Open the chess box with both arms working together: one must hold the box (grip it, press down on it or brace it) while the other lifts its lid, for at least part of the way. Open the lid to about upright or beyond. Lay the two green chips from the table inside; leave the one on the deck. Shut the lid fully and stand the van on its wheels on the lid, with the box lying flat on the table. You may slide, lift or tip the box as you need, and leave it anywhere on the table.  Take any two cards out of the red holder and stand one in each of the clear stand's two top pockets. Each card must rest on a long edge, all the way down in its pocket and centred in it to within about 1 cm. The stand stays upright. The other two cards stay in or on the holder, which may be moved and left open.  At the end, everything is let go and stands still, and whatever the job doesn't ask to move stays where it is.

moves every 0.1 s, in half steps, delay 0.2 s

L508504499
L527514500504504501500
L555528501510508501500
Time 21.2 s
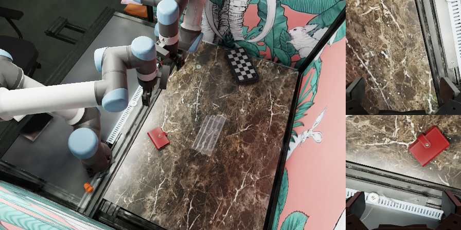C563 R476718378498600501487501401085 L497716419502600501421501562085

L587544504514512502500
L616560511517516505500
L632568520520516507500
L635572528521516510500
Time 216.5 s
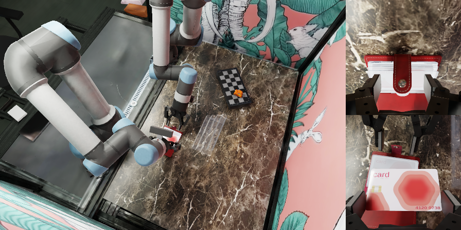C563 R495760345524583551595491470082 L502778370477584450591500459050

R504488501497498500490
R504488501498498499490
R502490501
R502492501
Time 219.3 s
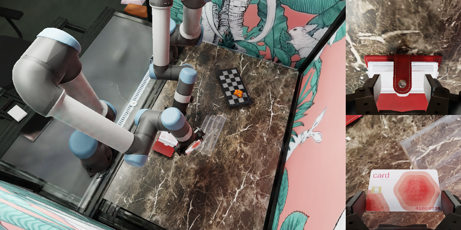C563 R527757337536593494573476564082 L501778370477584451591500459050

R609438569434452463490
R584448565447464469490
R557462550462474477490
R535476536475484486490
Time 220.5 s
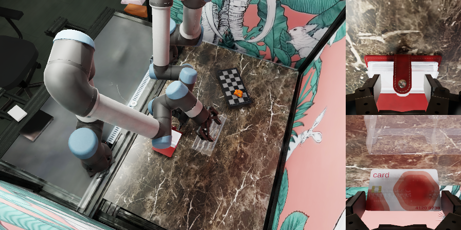C563 R549745349563572471542500591082 L501778370477584450591500459050

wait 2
R503510497507502514490
R508522494513502525490
R509524492515502529490
R511530488518504534490
R513532485520504538490
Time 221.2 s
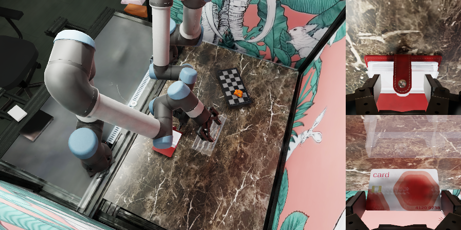C563 R550746349560575472542500591082 L501778370477584450591500459050

R512528486518504537490
R508532488513504527490 L503508508505502497500
R505536491508502518490 L508518515510502495500
R502530494505502510490 L507518517510502495500
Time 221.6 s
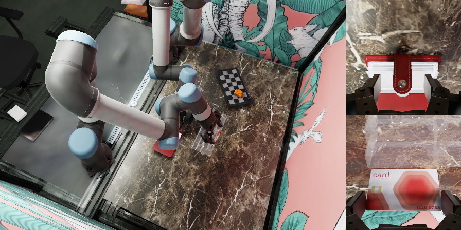C563 R551750348548585477543500591082 L502778370477584451591500459050

R500528494503502505514 L508526518514500493500
R498524496 L508530515517500493500
R497520497 L506528511518500492500
R493518499 L503524505518500492500
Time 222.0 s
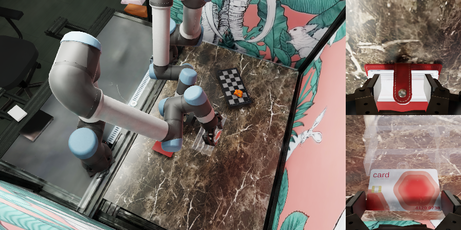C563 R552754347543588479543500590082 L502781372479586454591500458050

R483512504 L500518500514500493500
R474506509 L497512495508500497500
R468502512 L497506492
R463500515 L495502488
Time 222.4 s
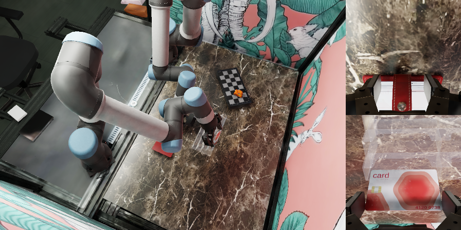C563 R551756347542588480543500590085 L503784373482590460591500458050

R459498517 L492502485
R466498515 L493502486
R471504512 L492500485497500500500
R478508510 L492498485493500502500
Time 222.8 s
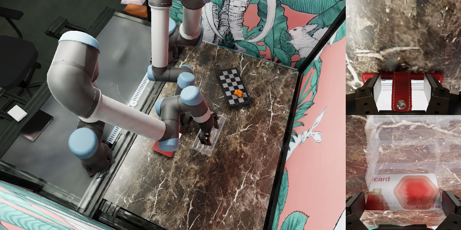C563 R547756349542589480543500590085 L502784371482590461591500458050

R483516507 L492494485488500505500
R488520505 L493492483483500507500
R493522502 L490488484482500508500
R497522500 L492488485485500508500
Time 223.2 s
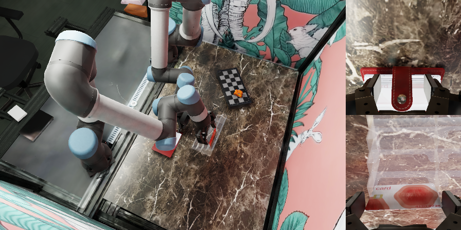C563 R545757350542589480543500590085 L501784369481589459591500458050

R498522499 L493486486485500508500
R498518499 L495490490489500506500
R501518498 L498494496493500505500
R503518497
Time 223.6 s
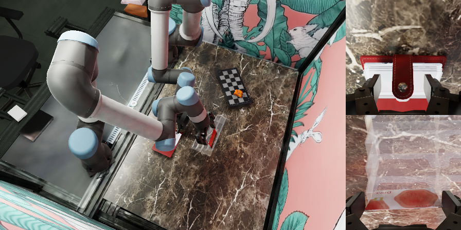C563 R544760350542588480543500590085 L500782367478585452591500458050

R501514498
R501514496 L503504503
R501514496 L503504505
R501516496 L503504505
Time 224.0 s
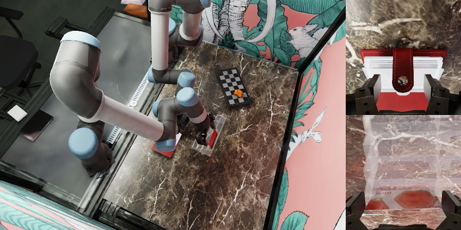C563 R545761350542588480543500590085 L499781366477584450591500457050

R501514496 L502504504
R500514497 L503504503
R497514497 L502502501
R495514496
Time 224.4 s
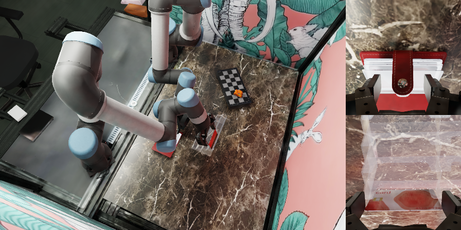C563 R545763350542588480543500590085 L500781366477584450591500458050

R494514498
R494512498
R494512498
R493512499
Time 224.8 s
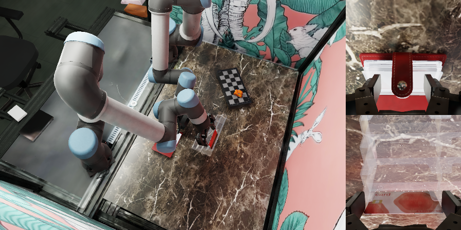C563 R545764350543588480543500590085 L500781366477584451591500458050

R493512499
R493512499
R493510499
R493510499
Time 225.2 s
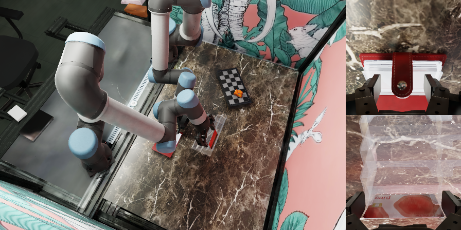C563 R545765350542588480543500590085 L500781366477584451591500458050

R494508500
R493508502
R493508502
R493508502
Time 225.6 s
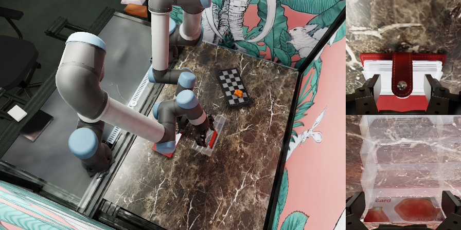C563 R544765350542588480543500590085 L500781366477584451591500458050

R493506502
R494506500
R494504500
R496504499
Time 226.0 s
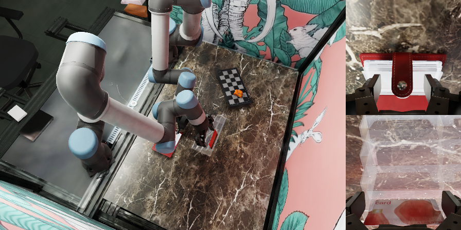C563 R544766350542588480543500590085 L500781366477584451591500458050

R497502500
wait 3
R492492503500500500495 L505496510501500498500
R486484507500500500495 L508496521504502498500
R485482508500500500495 L511496523
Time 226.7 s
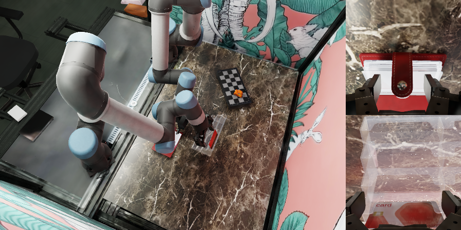C563 R543766350542588480544500590085 L500781366477584451591500458050

R485472508498500499470 L513504530510502495500
R486464507498500499474 L516514533515500492500
R488460505498500499475 L517520536519500490500
R500462500500500500470 L515524529521500492500
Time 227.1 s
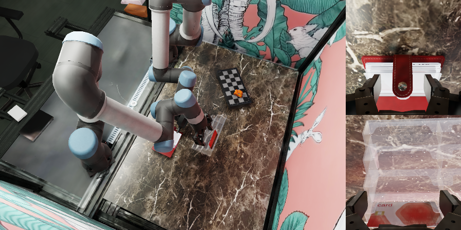C563 R542765351542589479544500590080 L501781368477585452590500457050

R512466495501500498482 L510526522519500493500
R526474488501500498495 L505522512514500493500
R536478483501500498495 L502516504508500497500
R540482482 L498510499
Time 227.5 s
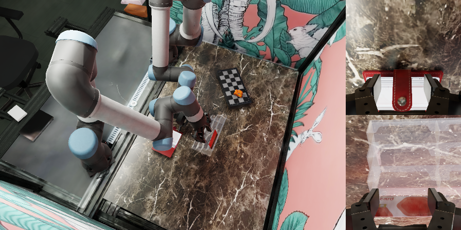C563 R541761352541589479544501590053 L502783372481589459590500457050

R543488479 L498506493
R543492479 L495506490
R533492484 L495504488
R521492489 L495504488
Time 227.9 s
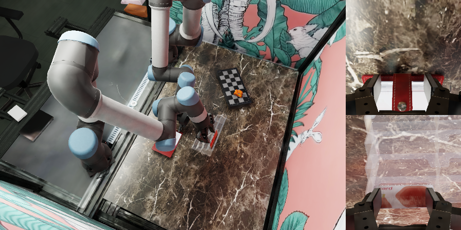C563 R545759350542589480544500590050 L502784372482590461590500457050

R507486495 L495504490
R494480500 L495504493
R488476505 L497504495
R483474507 L497504497
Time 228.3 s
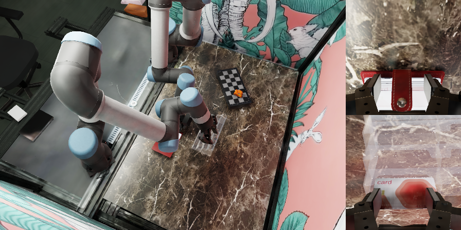C563 R547759349542589480544500590050 L502784370482590461590500457050

R482474508 L497504497
R482476508 L498504499
R482478508 L498504499500498500500
R483478507 L498504499
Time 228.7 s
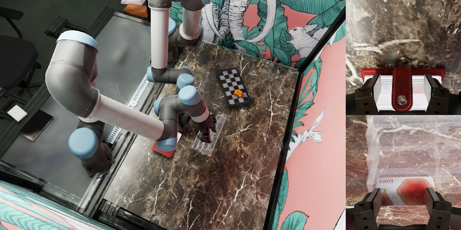C563 R546757349542589480544500590050 L501784369482590461590500457050

R485480508 L500504500
R486482507
R489484506 L500502500
R489484506 L500502500499500502500
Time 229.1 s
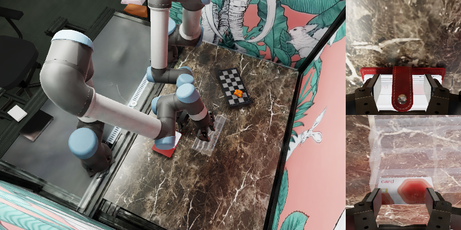C563 R544754350542589480544500590050 L501784369482590461590500457050

R490486505
R490486505
R492488503
R495490503 L500498500496500502500
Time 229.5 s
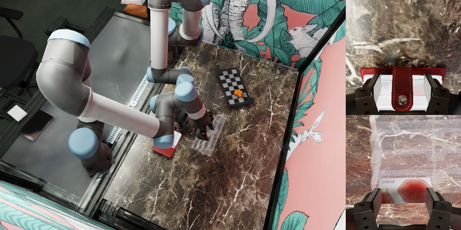C563 R542753351542589480544500590050 L501784369482590461591500458050

R496492502 L500498497495500503500
R499494502 L500496497492500503500
R500494500 L498494496492500503500
R500496500 L498496496492500503500
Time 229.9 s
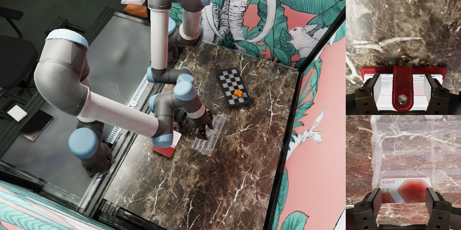C563 R542752351542589480544500590050 L501784369481589459590500457050

L498496496495500503500
L498496496495500503500
L498494496495500503500
L500494494495500503500
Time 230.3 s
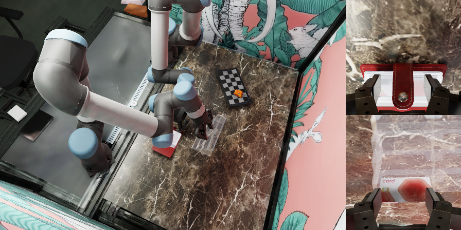C563 R541752351542588480544500590050 L500784368479588456590500457050

L500494494495500503500
L500494494493500502500
L500494497495500503500
L500496497
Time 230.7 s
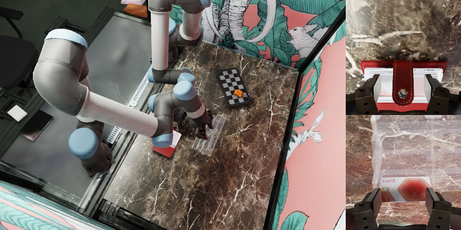C563 R541752351542588480544500590050 L500783368478586454590500457050

hold
hold
hold
hold
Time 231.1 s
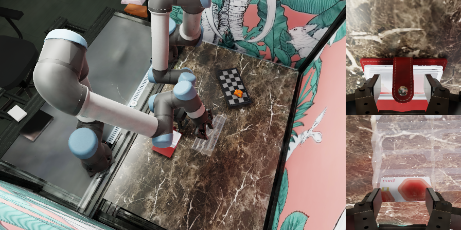C563 R541752351542588480544500590050 L500782367477585452590500457050

R495498496506506505500 L500494494497500500500
R488496492513512509500 L498490490
R487496491516516512500 L492484482
R486492488519518511500 L488478474
R488492487519518511500 L485474466
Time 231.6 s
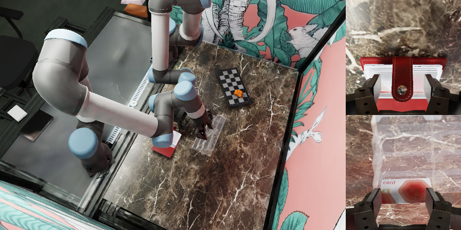C563 R541752351540590481545499589050 L500782367477585452590500457050

R489490488518516510500 L482472463
R489490488516514509500 L480472459
R489490488516514509500 L477474456
R489490488515514508500 L477476453
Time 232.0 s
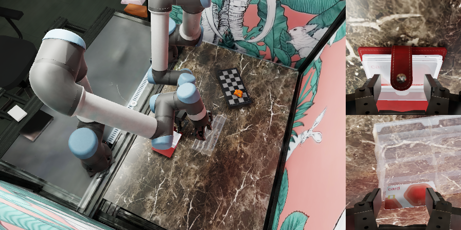C563 R539752350534593485551495586050 L499780364477584452590500457050

R492490488513514509500 L476478452
R494490489512512508500 L479482460
R495490490510512506500 L479490460
R495490490510512506500 L479496460
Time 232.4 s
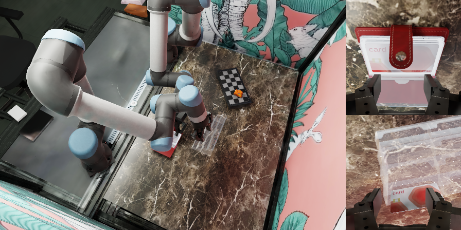C563 R537751349530595489556492582050 L497778359477584451590500457050

R495490490510512506500 L477500459
R492492491513512506500 L476504455
R494492492510510506500 L477504459
R494492492509510505500 L477510459
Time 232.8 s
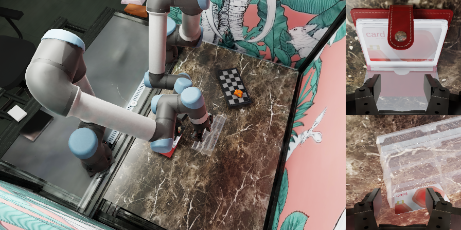C563 R536751348526596492560490579050 L495777355477584451590500457050

R497492492509508505500 L479514460
R497492492507508504500 L477518459
R497492492507508504500 L477520459
R498492493506508502500 L479516463
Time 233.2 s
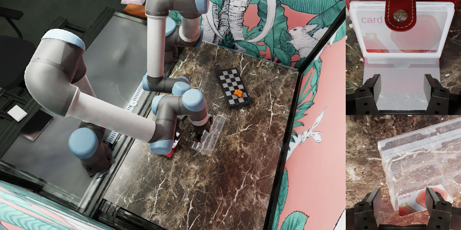C563 R535751348523597495563489577050 L493779350477584451590500457050

R500492494504506501500 L481518467
R501492496 L484520470
R501494496 L486518474
R501494496 L489518479
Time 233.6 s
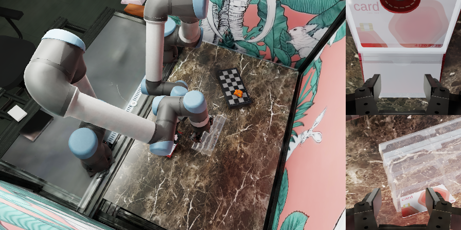C563 R535750347522598497565488575050 L491781346477584451590500457050

R503494497 L494504492
R501496498 L500492506
L504480517
L509472524
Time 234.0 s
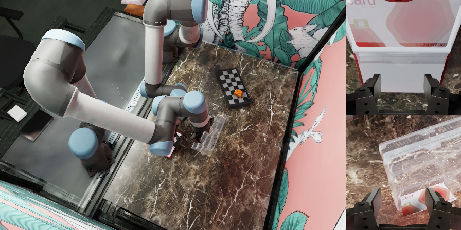C563 R535750347522598497566487574050 L490784345477584452590500457050

L507474522
L512478526
L515484532
L517488536
